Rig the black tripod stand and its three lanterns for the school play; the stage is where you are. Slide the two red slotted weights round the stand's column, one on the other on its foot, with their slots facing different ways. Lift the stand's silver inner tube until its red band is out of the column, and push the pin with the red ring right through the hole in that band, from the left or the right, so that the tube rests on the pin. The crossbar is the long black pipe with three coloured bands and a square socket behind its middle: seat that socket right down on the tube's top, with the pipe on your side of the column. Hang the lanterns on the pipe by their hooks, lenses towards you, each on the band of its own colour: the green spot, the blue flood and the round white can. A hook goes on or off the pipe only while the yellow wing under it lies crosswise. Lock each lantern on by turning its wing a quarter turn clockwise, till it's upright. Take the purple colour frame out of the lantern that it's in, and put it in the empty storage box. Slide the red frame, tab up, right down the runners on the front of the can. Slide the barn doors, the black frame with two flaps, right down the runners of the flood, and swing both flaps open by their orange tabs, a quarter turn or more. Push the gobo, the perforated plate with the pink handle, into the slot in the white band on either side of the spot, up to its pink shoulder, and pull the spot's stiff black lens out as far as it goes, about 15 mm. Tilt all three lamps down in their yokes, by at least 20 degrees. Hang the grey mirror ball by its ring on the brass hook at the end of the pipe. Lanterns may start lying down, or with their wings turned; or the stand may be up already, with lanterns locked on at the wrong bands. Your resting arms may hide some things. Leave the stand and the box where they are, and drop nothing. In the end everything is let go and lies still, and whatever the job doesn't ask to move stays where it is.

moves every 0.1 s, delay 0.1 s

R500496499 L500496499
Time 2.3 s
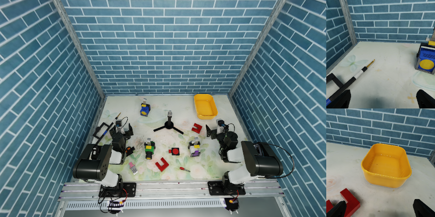C550 R589695377484517597598489518092 L434695373484517597599502516092

R500492498 L500492498
R500482495 L500482495
R500473494 L500475494
R500471492498500500500 L501474492497500500500
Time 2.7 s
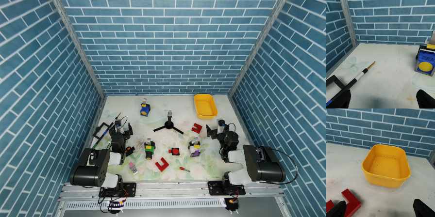C550 R589692376484516597598489518092 L434691372484515598599502516092

R499474492495500500500 L503477492494501500500
R499480491490501500500 L505485491488502500500
R499486490485501500500 L507492489484503500500
R499492488480502501500 L510497488479504500500
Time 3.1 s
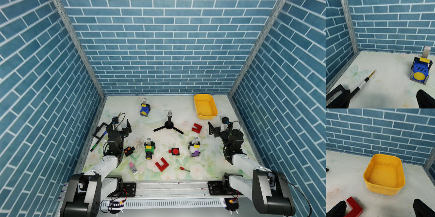C550 R589680373484514598598489518092 L435678370485513598599501515092

R498495486477502500500 L512500486477504499500
R497499483474503500500 L514502484474505499500
R497501481473503500500 L514504481473505499500
R498500479472504500500 L515504479471506499500
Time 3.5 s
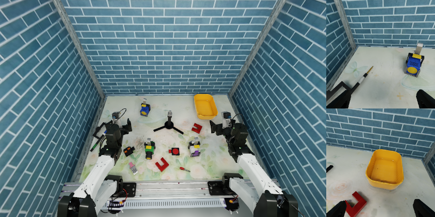C550 R588673370485530594598491518092 L438671367489528595599503510092

R499499477471504500500 L516503476470507498500
R499496474470504500500 L518499474470507498500
R498495473469505501500 L519499473468508498500
R498497472469505501500 L520501471468508498500
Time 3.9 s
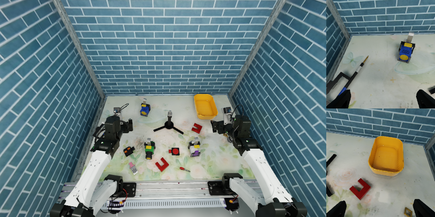C550 R587667365488551585598494517092 L443665363496549587600503503092

R498498470470505500500 L518502470468507498500
R500499471472505500500 L516503470470506499500
R500499472474505500500 L514502471472506499500
R500499475478504500500 L511502473476505499500
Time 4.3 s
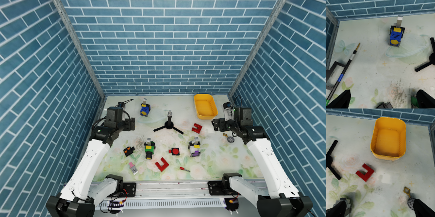C550 R586663359491571570599498515092 L449661358503569572600502494092

R500498477481504500500 L509501475479504499500
R500498480485503500500 L507502478483503499500
R500498484489503500500 L506502482487502499500
R500499488493502500500 L503504486491501499500
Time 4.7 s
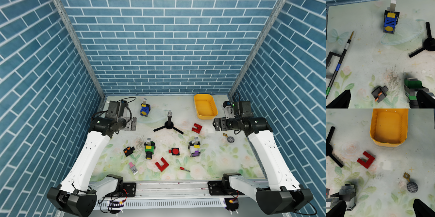C550 R586662355493582557599500513092 L452659353506580560599500490092

R499499492495501500500 L502503490494500499500
R499498496 L501502493496500499500
R499496498 L501500496497500499500
R499496499 L501499497
